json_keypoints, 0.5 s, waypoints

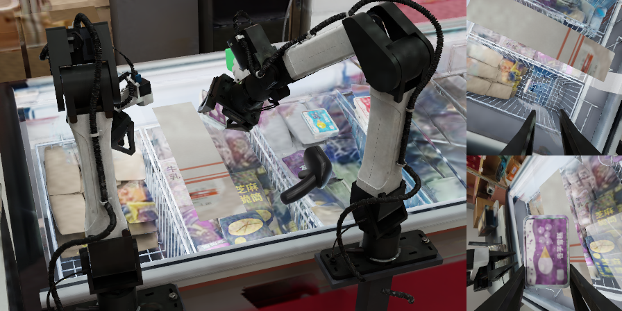R 370 -41 538, 58 41 -70, -20 -77 -61, 60. L 382 143 496, 12 -44 -89, -91 -40 8, 34. Camera -874 312 1351, 78 -25 -58, -30 -95 0
{"right": {"points": [299.8, -90.0, 622.3, 377.6, -10.1, 562.5, 361.7, -71.5, 513.5]}, "left": {"points": [367.7, 195.2, 602.7, 357.0, 131.9, 497.8, 406.4, 153.3, 493.8]}}

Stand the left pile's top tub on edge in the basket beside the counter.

{"right": {"points": [270.7, -24.9, 609.1, 356.8, 59.3, 571.9, 340.8, 13.6, 511.7]}, "left": {"points": [379.2, 177.9, 641.4, 372.3, 92.9, 552.7, 409.5, 127.4, 533.4]}}
